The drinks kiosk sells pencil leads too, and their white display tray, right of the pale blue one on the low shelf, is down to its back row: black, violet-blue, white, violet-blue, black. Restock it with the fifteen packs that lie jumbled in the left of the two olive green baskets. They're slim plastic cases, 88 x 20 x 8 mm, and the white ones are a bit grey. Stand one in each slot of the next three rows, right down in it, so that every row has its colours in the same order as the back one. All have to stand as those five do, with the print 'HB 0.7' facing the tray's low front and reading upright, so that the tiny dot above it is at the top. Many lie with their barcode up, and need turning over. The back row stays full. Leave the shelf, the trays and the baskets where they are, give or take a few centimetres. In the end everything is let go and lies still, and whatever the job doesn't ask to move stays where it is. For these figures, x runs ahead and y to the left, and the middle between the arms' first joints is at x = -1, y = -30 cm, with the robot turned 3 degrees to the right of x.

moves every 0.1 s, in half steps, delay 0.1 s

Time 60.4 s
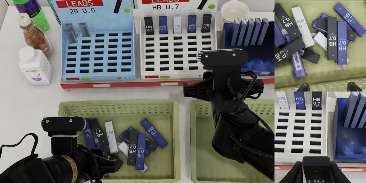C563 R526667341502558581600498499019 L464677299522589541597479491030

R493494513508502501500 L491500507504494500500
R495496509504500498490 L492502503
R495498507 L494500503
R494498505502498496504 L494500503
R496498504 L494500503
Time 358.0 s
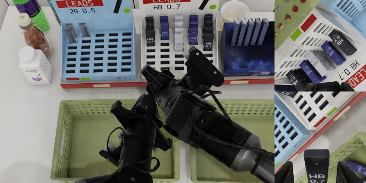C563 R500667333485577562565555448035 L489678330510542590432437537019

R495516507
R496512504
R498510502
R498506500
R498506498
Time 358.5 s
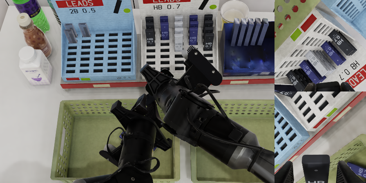C563 R499669334485577562566555448035 L489678330510542590432437537019

R498506498
R498506498
R498504498
hold
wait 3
R500500500498500500477
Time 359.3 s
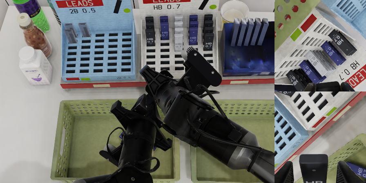C563 R499670334485577562566555448035 L489678330510542590432437537019

R500500500498500500477
R500500500498500500488
R502500500498500500493
R502500500500500500493
R502500500500500500493
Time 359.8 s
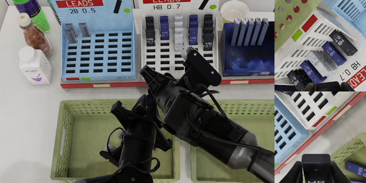C563 R499670334484577562566555448019 L489678330510542590432437537019

hold
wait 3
L498498502500500500514
L500498502500500500511
L500498502500500500507
hold
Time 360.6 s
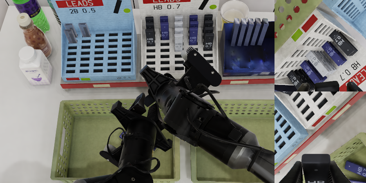C563 R499670333484577561566554448019 L489678330510542590432437537030

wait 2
L500490480502502502500
L498480462502504504500
L475482456493492495500
L451490459485480488500
L435506473478472482500
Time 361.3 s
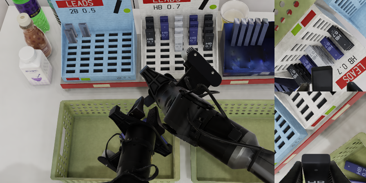C563 R499670333484578561566554448019 L488674326510542590430439536030

L432514481476470478500
L434520489473468477500
L435522493473466475500
L437524491473466473500
L443520490475466472500
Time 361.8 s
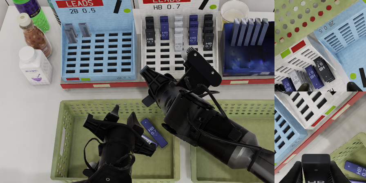C563 R499670333484578561566554448019 L475676323499556583415456528030

L448520485477468470500
L452520483477468470500
L458518480477468468500
L461518478476468466500
L465516478476470466500
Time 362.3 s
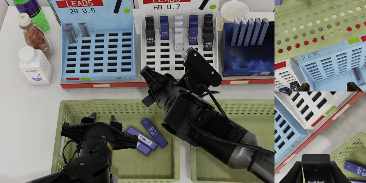C563 R499670333484578561566554448019 L465678321492568572403477512030

L471514475478470464500
R499502510505496491490 L477512474480470464500
R498508518510494483490 L483510474480470462500
R497512524514490476490 L487508473480470462500
R495518527513488472490 L491506473482472460500
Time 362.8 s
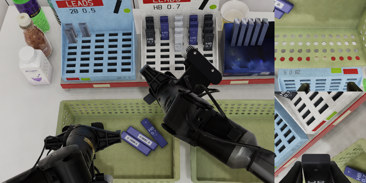C563 R500670335487576564569553451019 L457680316493580560400498491030

R491520525513486472490 L495500472484472459500
R488518523513486472490 L499498474483472458500
R486516524515486472490 L503496474483472458500
R484514524515486472490 L507492473485472457500
R482514522515484472490 L511488475487472455500
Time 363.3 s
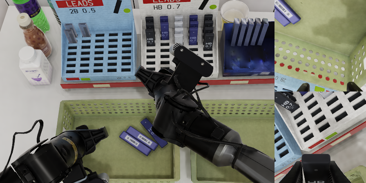C563 R500673341495571570581544461019 L454681310502587549407519469030

R480514522515484472490 L514484476487472455500
R480512520513484472490 L518482478489474455500
R480512520513486472490 L520478478489474453500
R478512518515486472490 L519482486486440445500
R478512518515486472490 L515488494479408436500
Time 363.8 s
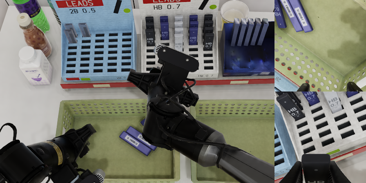C563 R498675345500564577591532473019 L455678305516589543423538449030

R478512516515486472490 L512492501475382430500
R478510516513484472490 L512494503472374429500
R476508517513484472490 L512494503472372429500
R474508517513484472490 L510494503472372429500
R472510517515484472490 L510496503472372429500
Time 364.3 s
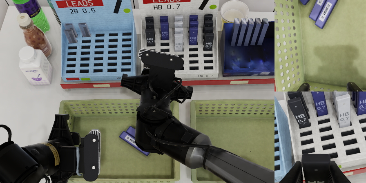C563 R496677349504556583597517484019 L455677305518589542504542409030

R472512517515484472490 L508496503473372431500
R474512523512486477490 L510496503475382436500
R477512527510490481490 L510496503478400444500
R481512526507492487490 L508498503483418454500
R488510521505494489490 L506498503488444467500
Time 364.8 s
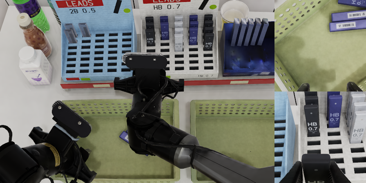C563 R491678353504548588600503494019 L456677305519589542581510442030

R492510519503496494490 L508498503491452471500
R498508520 L508498503491454473500
R500508520 L508498503491450469500
R500510520 L508498503491448469500
R498510520 L508498503491448471500
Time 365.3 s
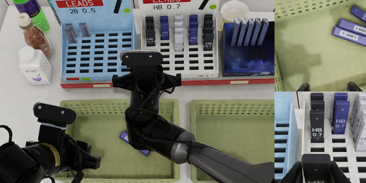C563 R490679357503546588600500496019 L455677305519589542596491475030

R497510514 L508498503494464479500
R497508510 L508498503499482486500
R498508504 L506498503501494494500
R498506504 L506498503
R498508502 L508498503
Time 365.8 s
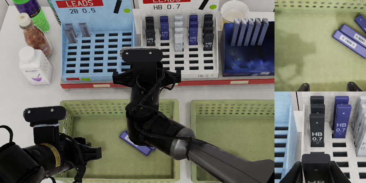C563 R490680359503546589600500497019 L456677305519589542598481495030

R498508502 L508498503
R498506502 L506498503
R500504502 L504498504
hold
hold
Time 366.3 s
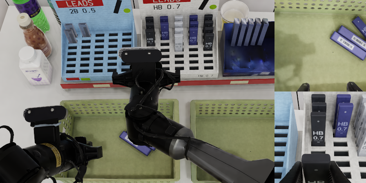C563 R490681359503546589600499497019 L456677305520588543598480495030

hold
hold
R501500528
R500498556
R502500560
R504502556
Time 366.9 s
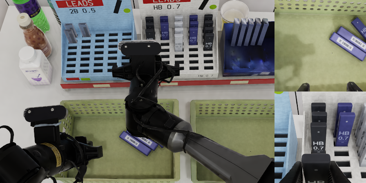C563 R490680365504546589600499496019 L456676305521588543598480495030

R501502548
R498502540
R495504533
R495504529
R496504519
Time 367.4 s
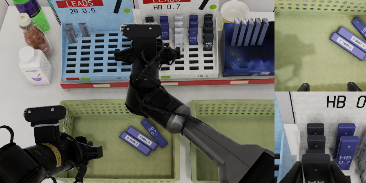C563 R491681374504546589600499496019 L456677305520588543598480495030

R497506510
R498506504
R498506502
R498508500
R496508500
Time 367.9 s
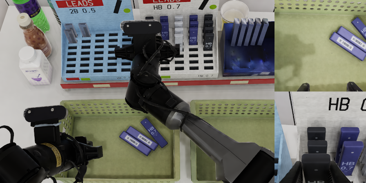C563 R491682376504546588600499496019 L456677305520588543598480495030

R496510500
R498514500
R498516500
R498516500
R498514500
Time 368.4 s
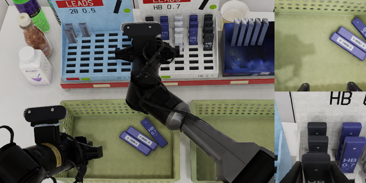C563 R491684376504547588600499496019 L456677305520588543598480495030

R498510500
R498506500
R498504500
hold
hold
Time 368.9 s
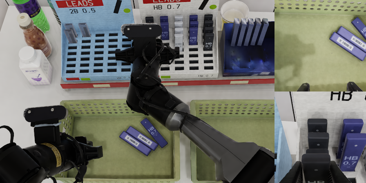C563 R491685377503547588600499497019 L456677305520588543598480495030

hold
hold
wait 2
R502508500
R502512500
R502512502
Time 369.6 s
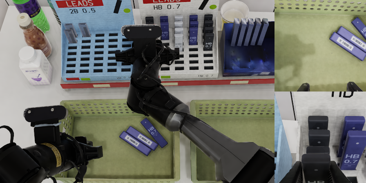C563 R490686376503547588600499497019 L456677305520588543598480495030

R500510502
R500512502
R500514500
R500514500
R500512502
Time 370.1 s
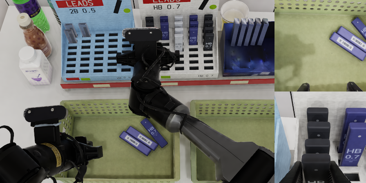C563 R491689377503547588600499497019 L456677305520588543598480495030

R500506502
hold
hold
hold
R502500500500500500514 L506504503500504500540
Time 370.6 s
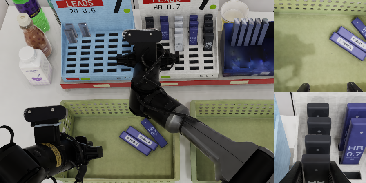C563 R490690377503547588600499497019 L456677305520588543598480495030

R502500500500500500506 L511510507500508502540
R498488482 L515514510500510504540
R496472462 L517516510500512504536
R504456443498500500500 L517516510500510504523
R506440427498500498500 L517514508500510504509
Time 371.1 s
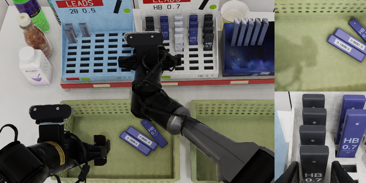C563 R491690374504548588600498497025 L458678307521588543598481490094

R509440429 L515512506500508502500
R536462440487502491500 L513512509500510502500
R563484451476502484500 L515512508500510504500
R564496461474502485500 L513512507500508504500
R572504462470500483500 L513512507500508502500
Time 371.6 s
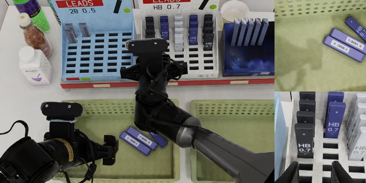C563 R495683362504554584600494500025 L461681308522588542597484484099

R578510462466498483500 L515514508500510502500
R563508467470498487500 L513512507500508502500
R562510461469494489500 L513512507500508502500
R565512453463490488500 L513514507500508504500
R550508461471492491500 L513512505500508502500
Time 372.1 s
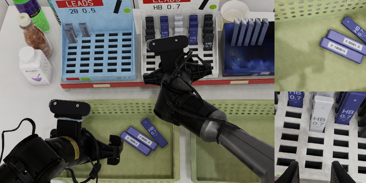C563 R509685356508569572599484505025 L463683310522588542597486479099

R551508454469488493500 L515514504500508502500
R552510444465484496500 L515516506500510504500
R553510430460476498500 L517518508500512504500
R550506424458472500500 L517518508500514504500
R542502419460470506500 L517518508502514504500
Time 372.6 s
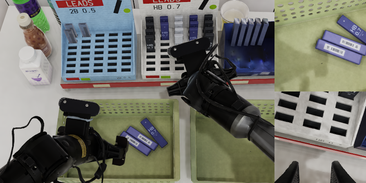C563 R520688347504584554597483519025 L466685311523588541595488473099

R533498416463466510500 L517518508500512504500
R523494413467464516500 L517520508500512504500
R517488412470462519500 L519520506500512504500
R507482415476460523500 L521518504502512504500
R499476416481460526500 L519520504500512502500
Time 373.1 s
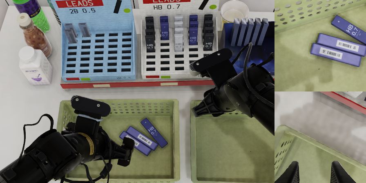C563 R527687331487593533590497543025 L469689313523589540593491465099

R491470418487458530500 L517520506500512504500
R488466421489458533500 L517520506502512504500
R484460427496460535500 L515520506502512504500
R481456432500462536500 L517520506500512504500
R477450436506464538500 L517520506500512504500
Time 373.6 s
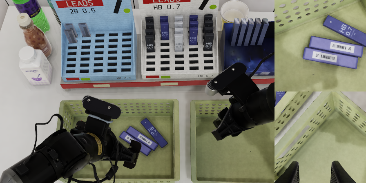C563 R528682317462590520574517565025 L472693314524589539590494457099

R475446438512464539500 L517520504502512504500
R476442444516466541500 L519518504502512502500
R476438448520468540500 L517520504502514504500
R477436452524472538500 L515520504502514504500
R477434454526474537500 L515522504500512504500
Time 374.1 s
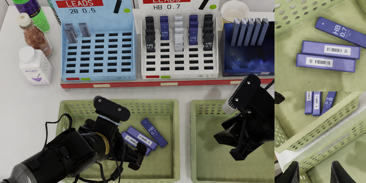C563 R525672308437576518554525581025 L475697315525589538587497450099

R480432460530476537500 L514520503500512504500
R480430464532478537500 L514518503500512502500
R483448474523484528500 L510512501500508502500
R485452475523488524500 L508510501500506502500
R490454477523490524500 L508510499500504500500
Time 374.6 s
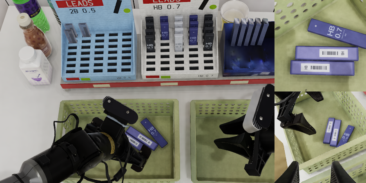C563 R523661303422558523539517590025 L477700315526589537583499444099

R490452477523490524500 L508510499
R490462483516492518500 L506508499500504500500
R492466483514492515500 L506508499
R492468485514494515500 L504506500
R492468483514494515500 L504506502500504500500
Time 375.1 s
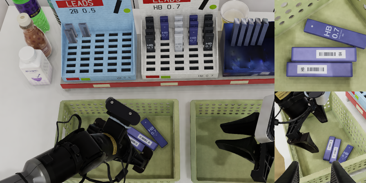C563 R523656301416547527535510593025 L478701315526589536582499442099

R492468483514494515500 L504506502
R494468485514494515500 L504506500
R494468485516494514500 L502506500500502502500
R492474485511494511500 L502506500
R493478487507494509500 L502506500
